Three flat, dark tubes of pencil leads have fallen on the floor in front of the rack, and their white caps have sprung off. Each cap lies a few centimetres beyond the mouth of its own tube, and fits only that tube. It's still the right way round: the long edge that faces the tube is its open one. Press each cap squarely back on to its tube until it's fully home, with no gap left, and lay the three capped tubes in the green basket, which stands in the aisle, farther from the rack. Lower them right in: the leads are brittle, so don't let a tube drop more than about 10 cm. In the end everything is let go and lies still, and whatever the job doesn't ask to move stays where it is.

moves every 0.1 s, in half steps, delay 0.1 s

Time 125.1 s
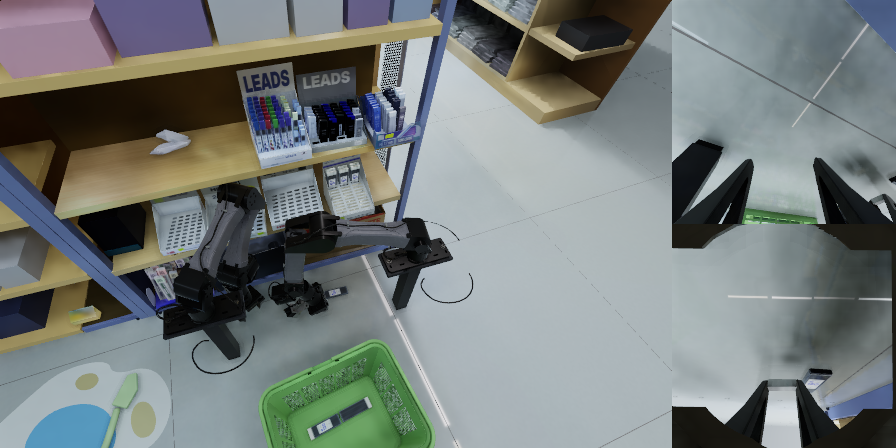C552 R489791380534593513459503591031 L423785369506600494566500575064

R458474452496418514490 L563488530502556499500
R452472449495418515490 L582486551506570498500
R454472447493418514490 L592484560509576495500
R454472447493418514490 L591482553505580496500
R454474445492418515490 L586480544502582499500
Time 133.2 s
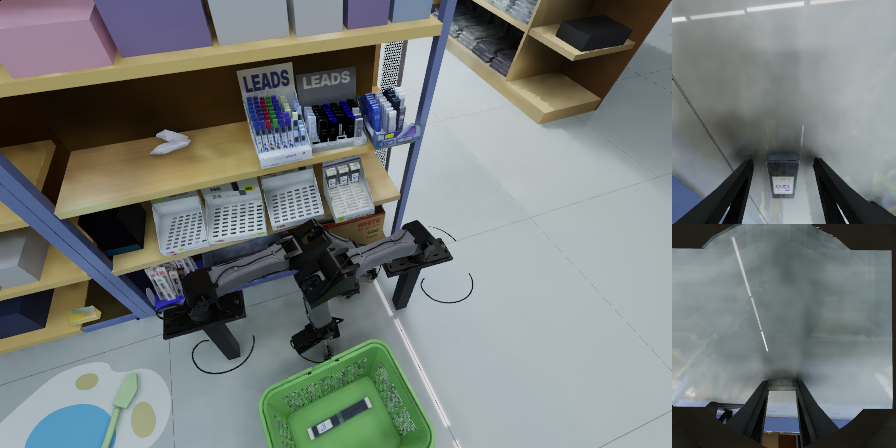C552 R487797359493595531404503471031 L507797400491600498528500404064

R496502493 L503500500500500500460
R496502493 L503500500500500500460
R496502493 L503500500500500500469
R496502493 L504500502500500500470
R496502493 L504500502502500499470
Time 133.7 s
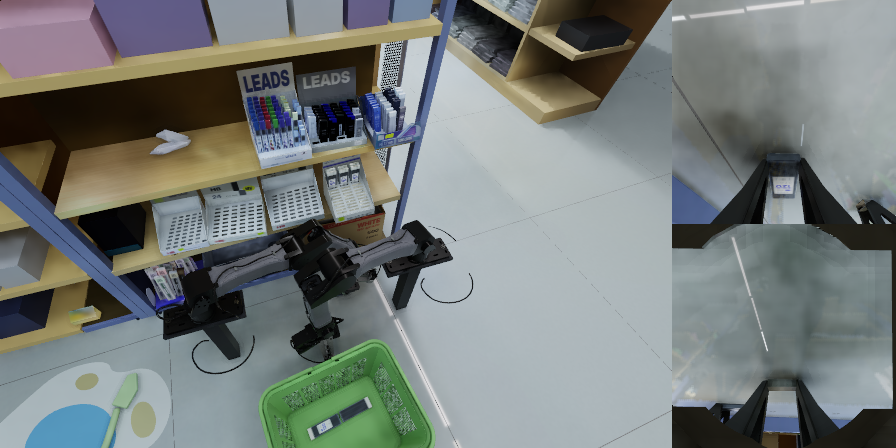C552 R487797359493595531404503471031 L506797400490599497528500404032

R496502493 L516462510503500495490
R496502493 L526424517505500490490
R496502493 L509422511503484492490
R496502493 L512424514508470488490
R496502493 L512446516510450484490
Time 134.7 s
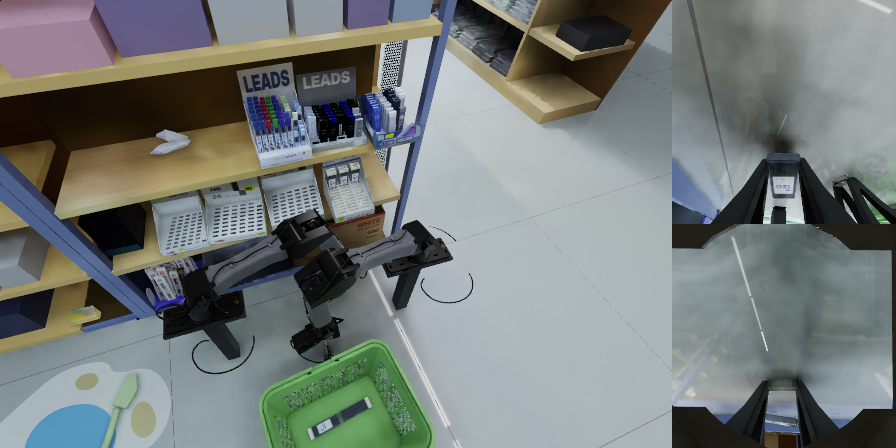C552 R487797359493595531404503471031 L489793391481598491563505422032

R496502493 L522464528514414474490
R496502493 L520466525513414475490
R496502493 L517470522513414475490
R496502493 L516472521511414477490
R496502493 L515474524513414478490
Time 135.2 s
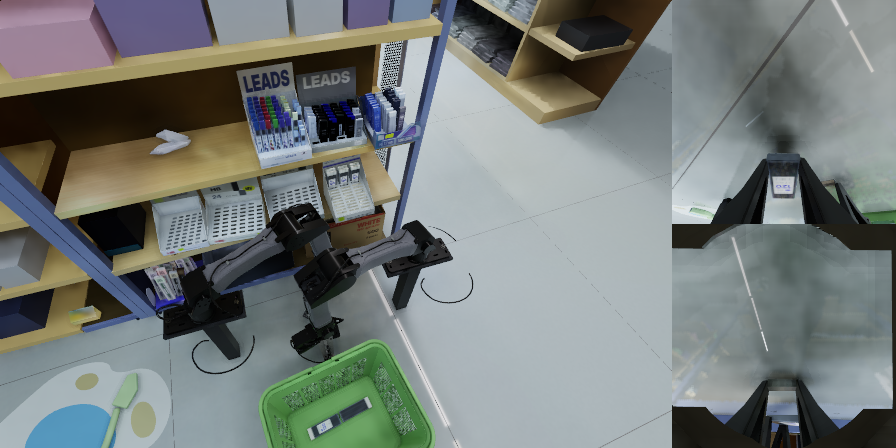C552 R487797359493595531404503471031 L479792387485598489592509462032

R496502493 L517474525513414478490
R496502493 L519474528513418478490
R496502493 L522474528511424477490
R496502493 L530480532511436477490
R496502493 L535484533511446477490
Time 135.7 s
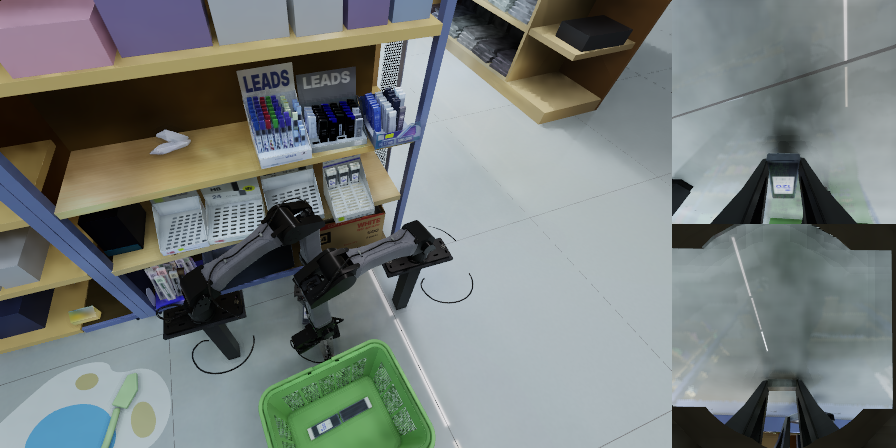C552 R487797359493595531404503471031 L471793384490599488599511507032

R496502493 L542496535510460478490
R496502493 L543508534508472479490
R496502493 L540510531507482481490
R496502493 L534514526505486485490
R496502493 L527512522504490486490
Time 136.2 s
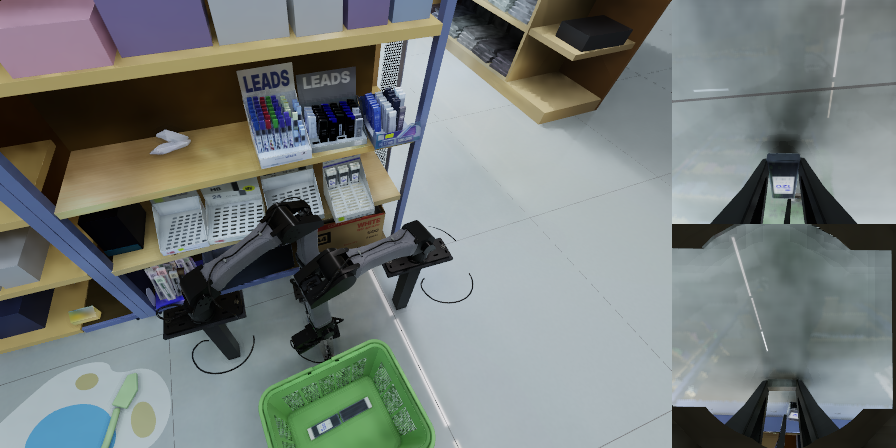C552 R487797359493595531404503471031 L473794386496600491596507526032

R496502493 L524508519502492487490
R496502493 L524502519502494487490
R496502493 L526500520502496487490
R496502493 L524500519502496487490
R496502493 L524500519502496487490
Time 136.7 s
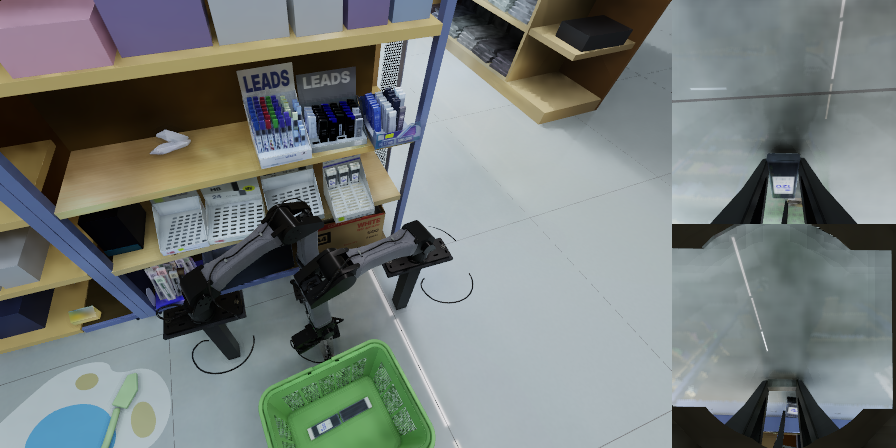C552 R487797359493595531404503471031 L473795386496600492596506528032

R496502493 L524500519502496487490
R496502493 L524500519502496487490
R496502493 L524500519502496487490
R496502493 L520500517501496489490
R496502493 L519500515501498492490
R496502493 L518500514501498492490
R496502493 L516500512501498492490
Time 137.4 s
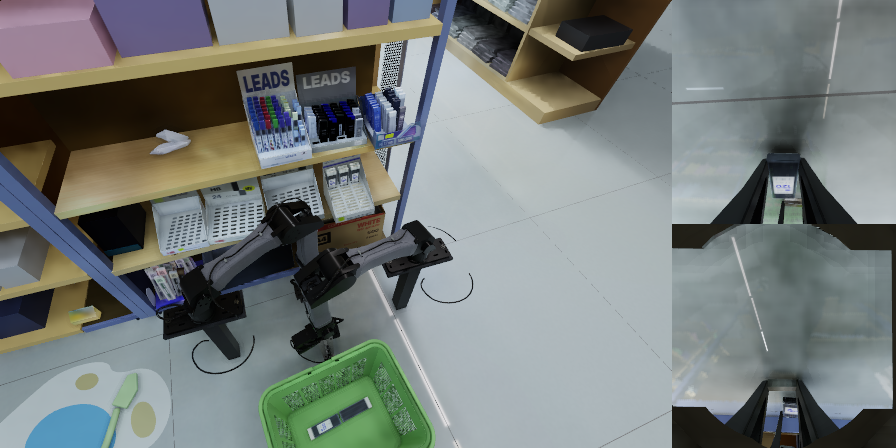C552 R487797359493595531404503471031 L474795387498600492596504529032

R496502493 L514500509501498492490
R496502493 L514500509501498492490
R496502493 L511500509499498493490
R496502493 L511500509499498493490
R496502493 L511500509500498494490
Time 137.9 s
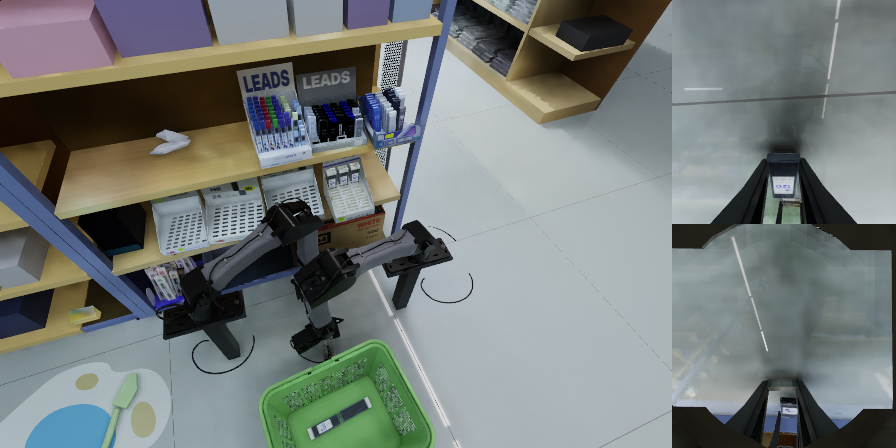C552 R487797359493595531404503471031 L475795387499600492596503529032

R496502493 L511500509500498494490
R496502493 L511500509500498494490
R496502493 L511500509500498494490
R496502493 L511500509500498494490
R496502493 L511500509500498494490
R496502493 L509500508
R496502493 L507502505
R496502493 L504502502
R496502493
R496502493
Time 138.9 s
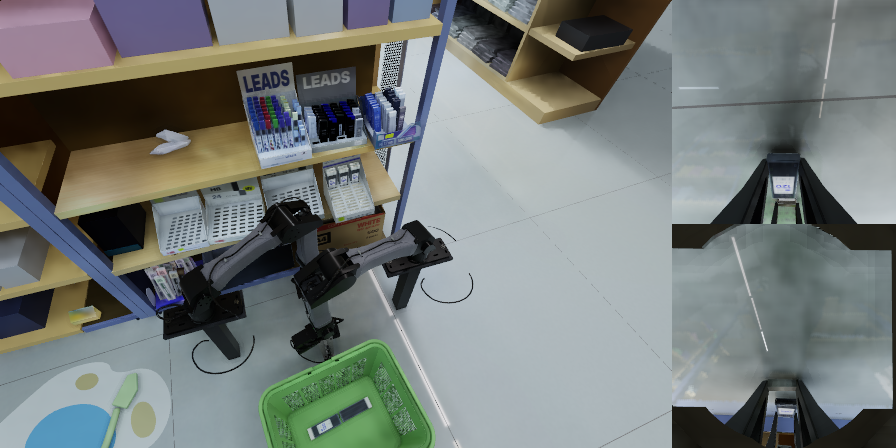C552 R487797359493595531404503471031 L476795388501600493595501530032

R496502493
R484480485494500505490 L500504500
R472460477491500508490 L498508501503500500490
R477456486492500507490 L500506500
R482454495495500504490 L498502501
R485458508 L498502501
R486468520499500498490 L498502501
R481474524 L497504500
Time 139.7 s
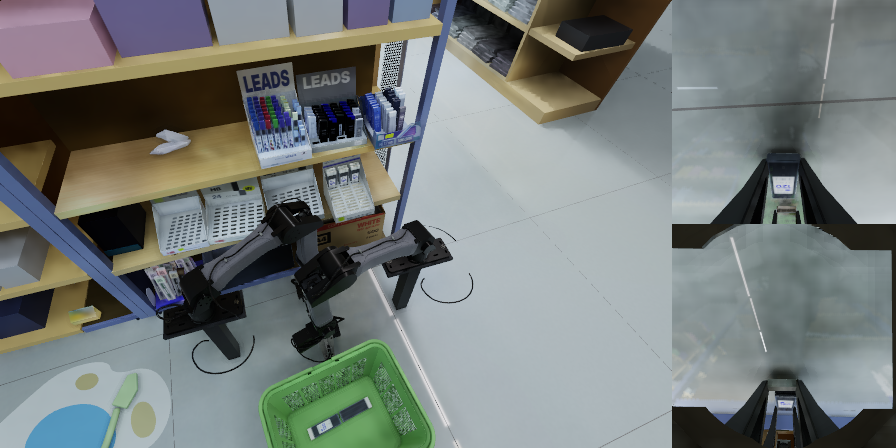C552 R488796359492595531405502470031 L476796388502600493595500530032

R474478528 L497504500
R475482520 L498504501
R478488514 L498504501
R484492506 L497506500
R487498503 L495506497
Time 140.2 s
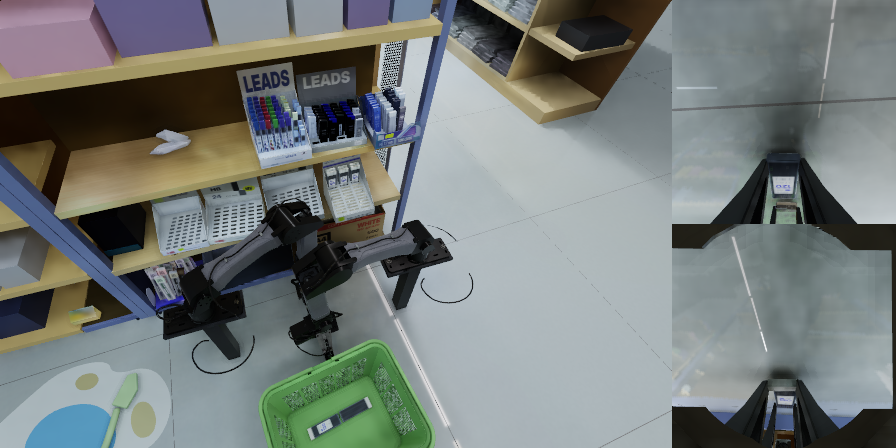C552 R486796363493595530405503470031 L476796388502600493595500530032

R491500502 L489508494501500504490
R495504504 L484512490500500506490
R501502507 L484512490
R502502509 L479514489498500507490
R501500507 L474516486499500508490
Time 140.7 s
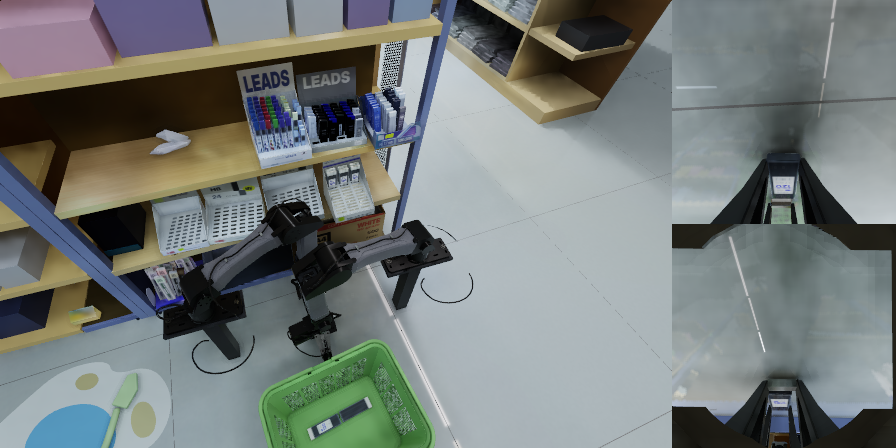C552 R484797362491595530405501469031 L476797388503600492595500530032

R501500507 L471520483498500510490
R501500507 L469520482498502510490
R501498507 L469518482498502510490
R501498507 L470518481498502510490
R501498507 L469518482498502510490
R502498509 L469518482498502510490
R502498509 L469518482498502510490
R502498509 L470518481498502510490
R504498507 L469518482498502510490
R504498507 L469518482498502510490
R504498507 L469518482498502510490
R504498507 L470518481498502510490
R504498507 L470518481498502510490
R504498507 L470518481498502510490
R505498506 L469518482498502510490
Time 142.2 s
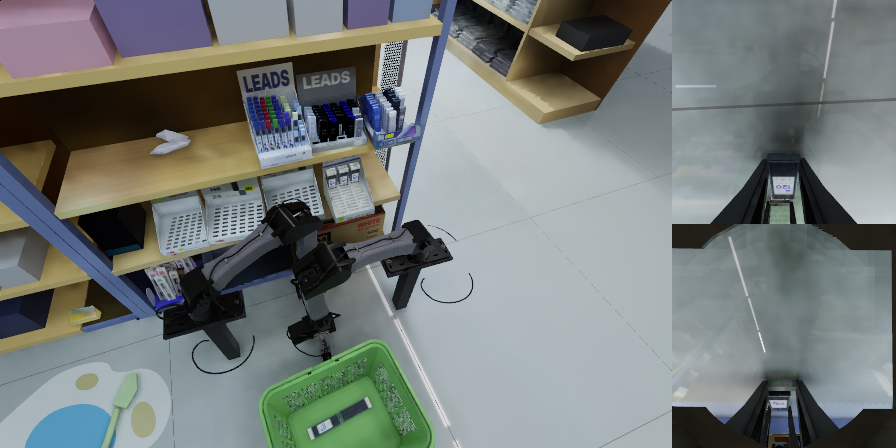C552 R483797363491595530405501470031 L476797388503600492595500531032

R505498503 L469518482498502510490
R507498502 L470518481498502510490
R507498502 L470518481498502510490
R507498502 L469518482498502510490
R507498502 L469518482498502510490
R507498502 L470518481498502510490
R507498502 L470518481498502510490
R507498502 L469518482498502510490
R506498500 L469518482498502510490
R507498502 L470518481498502510490
R507498502 L470518481498502510490
R507498502 L469518482498502510490
R504500507500504500490 L469518482498502510490
R502500514500508500490 L470518481498502510490
R500500516501508502490 L470518481498502510490
R500500518503510500490 L469518482498502510490
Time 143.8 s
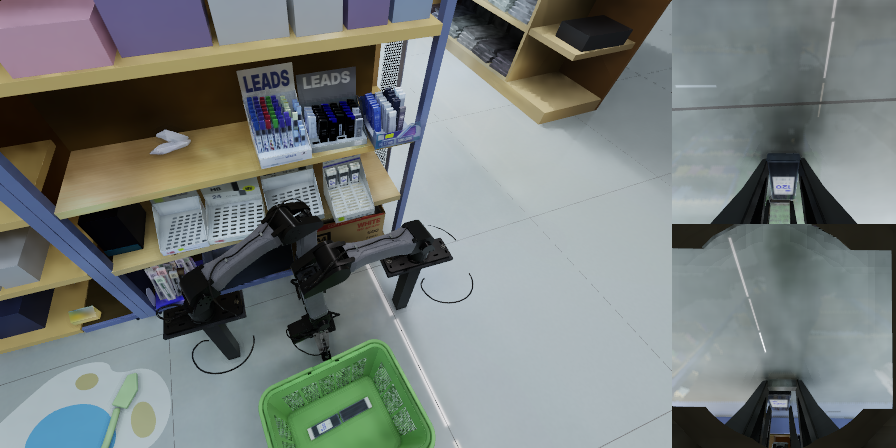C552 R483797364492595530404501471031 L476797388503600492595500531032

R500500521504510502490 L469518482498502510490
R500500521504510502490 L470518481498502510490
R502498520505508503490 L470518481498502510490
R502498520505508503490 L470518481498502510490
R502498517505508503490 L469518482498502510490
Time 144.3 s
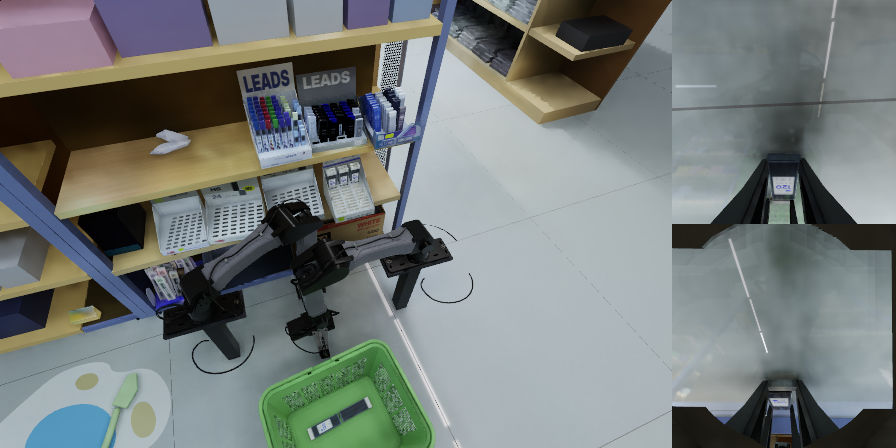C552 R483797365492595530404501473031 L476797388503600492595500531032

R500498516505506503490 L469518482498502510490
R502498514505506503490 L469518482498502510490
R503498516505506503490 L469518482498502510490
R503498516505506503490 L469518482498502510490
R500498516505506503490 L470518481498502510490
R499498514505506503490 L470518481498502510490
R499498514505506503490 L469518482498502510490
R502498514505506503490 L470518484498502510490
R503498516505506503490 L469518482498502510490
R503498516505506503490 L470518481498502510490
R502498514505506503490 L469518482498502510490
R499498514505506503490 L469518482498502510490
R499498514505506503490 L469518482498502510490
R503498516505506503490 L470518481498502510490
R503498516505506503490 L470518481498502510490
R503498516505506503490 L470518481498502510490
R499498514505506503490 L470518481498502510490
R499498514505506503490 L469518482498502510490
R498498513505506503490 L469518482498502510490
R501498513505506503490 L470518481498502510490
R502498514505506503490 L469518482498502510490
R503498516505506503490 L469518482498502510490
R499498514505506503490 L470518481498502510490
R499498514505506503490 L470518481498502510490
R499494514505510503490 L470518481498502510490
R502490514507512502490 L469518482498502510490
R506490516507512499490 L469518482498502510490
R511490519509510498490 L470518481498502510490
R517490522510508494490 L470518481498502510490
